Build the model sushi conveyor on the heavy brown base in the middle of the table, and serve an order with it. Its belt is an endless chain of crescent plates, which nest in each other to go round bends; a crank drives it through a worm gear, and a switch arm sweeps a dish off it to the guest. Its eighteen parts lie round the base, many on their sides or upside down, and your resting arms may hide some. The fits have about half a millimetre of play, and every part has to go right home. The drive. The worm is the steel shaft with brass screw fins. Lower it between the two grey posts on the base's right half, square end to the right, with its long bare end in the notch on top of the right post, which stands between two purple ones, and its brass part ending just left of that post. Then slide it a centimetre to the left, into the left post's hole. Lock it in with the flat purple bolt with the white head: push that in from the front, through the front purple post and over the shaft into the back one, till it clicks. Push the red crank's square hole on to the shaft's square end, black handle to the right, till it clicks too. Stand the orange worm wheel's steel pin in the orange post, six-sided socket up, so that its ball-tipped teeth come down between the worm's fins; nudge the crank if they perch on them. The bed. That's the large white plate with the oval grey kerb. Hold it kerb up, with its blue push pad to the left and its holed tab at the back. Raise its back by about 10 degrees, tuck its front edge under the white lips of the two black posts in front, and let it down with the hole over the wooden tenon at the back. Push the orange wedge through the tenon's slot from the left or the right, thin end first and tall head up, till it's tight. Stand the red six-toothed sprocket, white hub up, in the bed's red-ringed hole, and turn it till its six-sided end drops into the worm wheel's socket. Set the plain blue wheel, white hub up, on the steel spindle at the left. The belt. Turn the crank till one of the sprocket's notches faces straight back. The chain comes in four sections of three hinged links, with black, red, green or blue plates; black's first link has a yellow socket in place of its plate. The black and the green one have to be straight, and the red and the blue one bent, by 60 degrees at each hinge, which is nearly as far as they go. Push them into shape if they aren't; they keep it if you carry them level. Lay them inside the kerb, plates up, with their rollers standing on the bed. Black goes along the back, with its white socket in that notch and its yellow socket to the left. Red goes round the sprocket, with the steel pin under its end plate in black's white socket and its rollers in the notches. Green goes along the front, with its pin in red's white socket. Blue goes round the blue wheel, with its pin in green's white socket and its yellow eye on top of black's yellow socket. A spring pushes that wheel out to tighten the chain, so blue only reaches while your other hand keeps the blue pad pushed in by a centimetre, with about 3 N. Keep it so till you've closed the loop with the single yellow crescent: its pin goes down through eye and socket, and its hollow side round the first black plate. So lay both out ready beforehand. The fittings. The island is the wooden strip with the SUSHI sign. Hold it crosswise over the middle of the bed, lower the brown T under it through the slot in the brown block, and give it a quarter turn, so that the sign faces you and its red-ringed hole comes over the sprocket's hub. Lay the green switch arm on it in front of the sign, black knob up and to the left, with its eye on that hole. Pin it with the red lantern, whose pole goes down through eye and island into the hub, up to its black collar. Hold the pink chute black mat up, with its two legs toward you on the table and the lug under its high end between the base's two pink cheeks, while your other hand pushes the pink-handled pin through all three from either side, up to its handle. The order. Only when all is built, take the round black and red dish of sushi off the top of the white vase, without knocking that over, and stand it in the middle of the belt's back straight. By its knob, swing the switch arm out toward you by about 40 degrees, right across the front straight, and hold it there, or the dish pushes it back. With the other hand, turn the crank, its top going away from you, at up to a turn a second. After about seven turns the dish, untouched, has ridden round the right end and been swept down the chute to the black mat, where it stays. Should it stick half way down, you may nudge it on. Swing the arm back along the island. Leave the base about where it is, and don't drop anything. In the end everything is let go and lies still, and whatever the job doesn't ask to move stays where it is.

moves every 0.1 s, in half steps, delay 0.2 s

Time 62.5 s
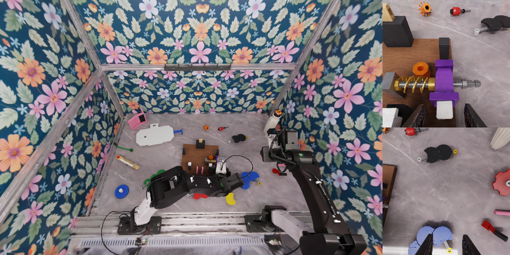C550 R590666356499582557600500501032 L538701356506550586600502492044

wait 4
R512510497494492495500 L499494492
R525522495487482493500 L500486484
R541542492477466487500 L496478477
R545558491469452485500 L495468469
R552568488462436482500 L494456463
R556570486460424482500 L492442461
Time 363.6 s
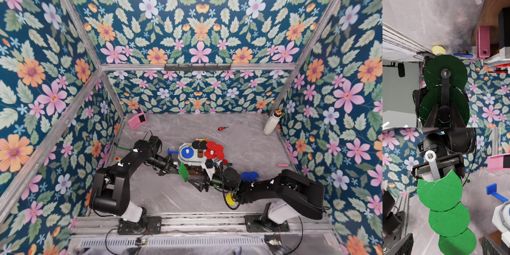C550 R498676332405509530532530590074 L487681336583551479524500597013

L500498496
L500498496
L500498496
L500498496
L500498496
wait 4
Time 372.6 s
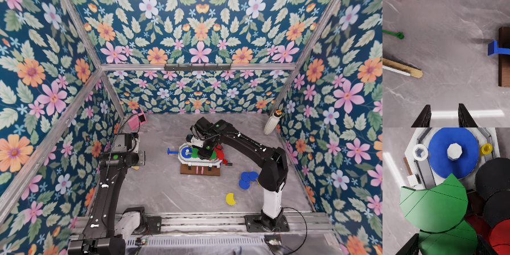C550 R515681362481598510540498592059 L437668350503585552600497500031

R520512480493496491500 L487484529513496507500
R520512480493496491500 L487482529513496507500
R520512480493498491500 L487482529513496507500
R520512480493498491500 L489484527513498505500
R520512480493498491500 L491484527513498505500
R520512480493498491500 L491486525511498505500
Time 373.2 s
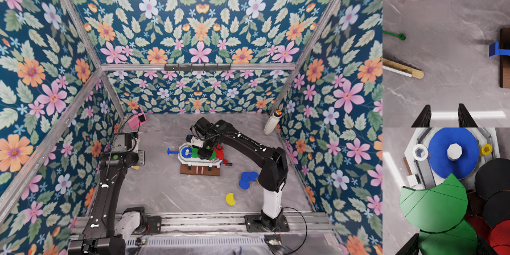C550 R515681362481598510540498592059 L436668351502585553600498500031

R520512480493498491500 L491486523511498505500
R518506482493498491500 L491488523511498505500
R513500487495498493500 L491488523511498505500
R509498491 L491488523510498505500
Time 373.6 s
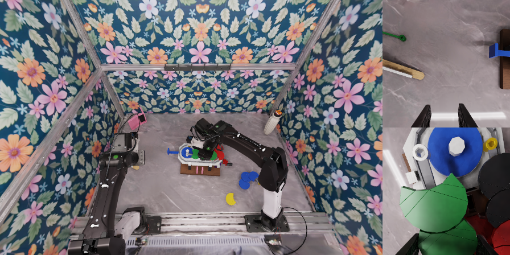C550 R516683361483598508539499592059 L436668351502584554600498500031

R505496494 L492488521510498505500
R504496496 L492486521510498505500
R502496496 L492486521510498505500
R502496496 L492488521510498505500
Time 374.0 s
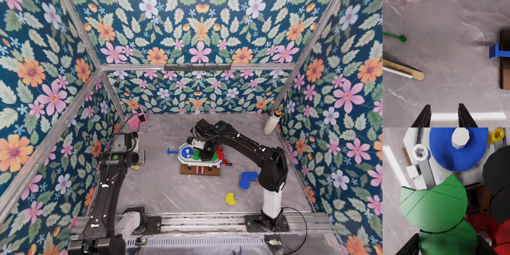C550 R517683360484599507539499592059 L436668351502584554600498500031

R502496496 L492486521510498505500
R502496496 L492486521510498505500
R502496496 L492488521510498505500
R502496496 L492486521510498505500
R502496498 L492486521510498505500
R500494498 L492488521510498505500
R500494500 L492488521510498505500
R498494502 L492488521510498505500
R498494502 L492486521510498505500
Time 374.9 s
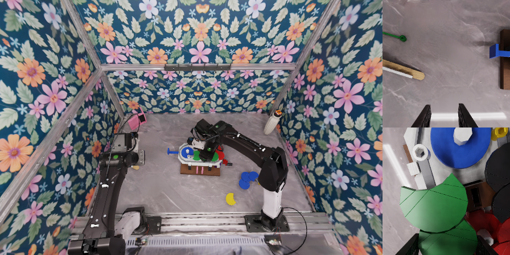C550 R518684360485599506539500592059 L436668351501584554600498500031

R498494502 L492486521510498505500
R498494502 L494488519510498503500
R498494502 L494488519508500503500
R498494502 L496490518508500503500
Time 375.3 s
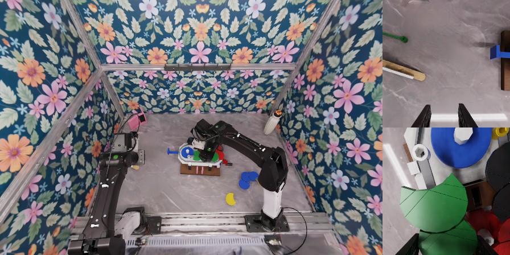C550 R518684360485599506539500592059 L436668352501584554600499501031

R498494502 L496490518508500503500
R498494502 L496490518508500503500
R502504502 L496490518508500503500
R504512502502502502500 L496490516508500503500
R506518503 L496490516508500503500
R508520501 L496492514506500503500
R504508502 L495494511
